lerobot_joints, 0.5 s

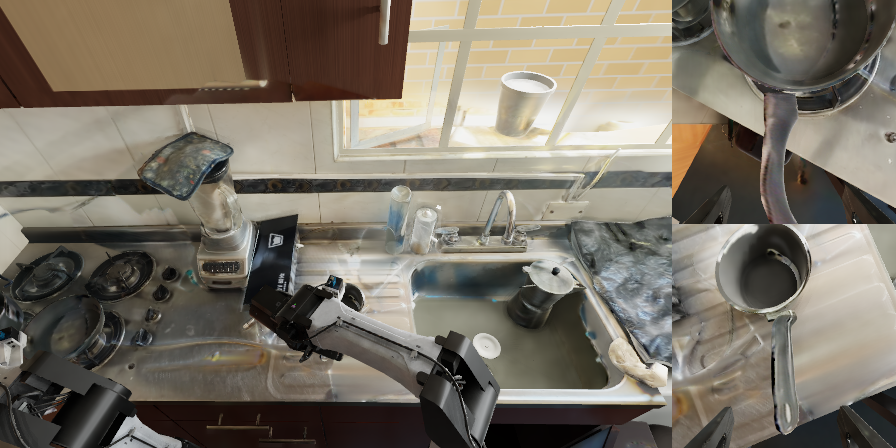R joints 57 95 82 -71 27 78, 237 -14 343, 43 -17 -89, -37 -93 0, 69. L joints 77 92 69 -44 19 46, 139 590 311, 40 29 -87, 47 -88 -8, 74. Camera -116 -62 1043, 70 4 -71, 2 -100 -3
{"right_j1.pos": 57.5, "right_j2.pos": 95.4, "right_j3.pos": 81.6, "right_j4.pos": -70.6, "right_j5.pos": 27.3, "right_j6.pos": 77.5, "right_grip.pos": 73, "left_j1.pos": 76.6, "left_j2.pos": 92.5, "left_j3.pos": 69.4, "left_j4.pos": -44.0, "left_j5.pos": 18.8, "left_j6.pos": 45.7, "left_grip.pos": 79}

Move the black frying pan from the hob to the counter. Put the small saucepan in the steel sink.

{"right_j1.pos": 50.9, "right_j2.pos": 98.3, "right_j3.pos": 69.9, "right_j4.pos": -52.6, "right_j5.pos": 26.4, "right_j6.pos": 70.1, "right_grip.pos": 72, "left_j1.pos": 72.7, "left_j2.pos": 100.9, "left_j3.pos": 65.7, "left_j4.pos": -29.6, "left_j5.pos": 16.6, "left_j6.pos": 40.9, "left_grip.pos": 79}
